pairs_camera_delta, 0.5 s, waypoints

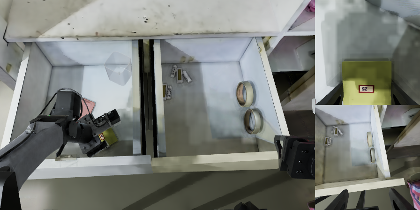R 282 73 452, 4 -27 96, 100 5 -2, 65. L -185 104 732, 31 21 93, 49 80 -34, 71. Camera 728, 2 -42 -91

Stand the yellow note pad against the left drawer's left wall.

R: position x=+0 y=+0 z=+0 rotation rx=-0.6 ry=+0.0 rz=+0.1 grip=+1 | L: position x=-10 y=-53 z=-42 rotation rx=-0.5 ry=-0.8 rz=+0.1 grip=-40
